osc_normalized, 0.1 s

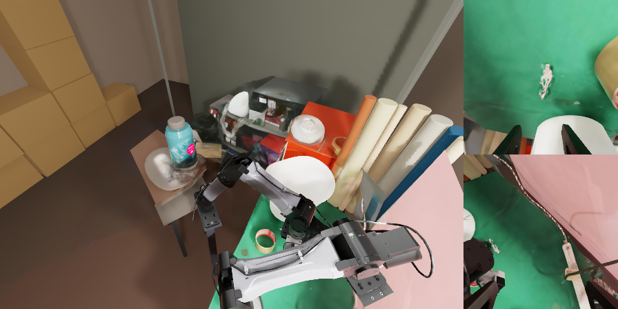R 269 -269 304, 45 2 -89, 0 -100 -3, 92. L 277 -68 81, 24 14 -96, -67 74 -6, 44. Camera -91 -337 888, 26 68 -69, 93 -36 0

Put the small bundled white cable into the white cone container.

[0.000, 0.000, 0.000, 0.000, 0.000, 0.000, -1.00, 0.001, 0.009, -0.061, 0.015, -0.001, -0.013, 0.05]
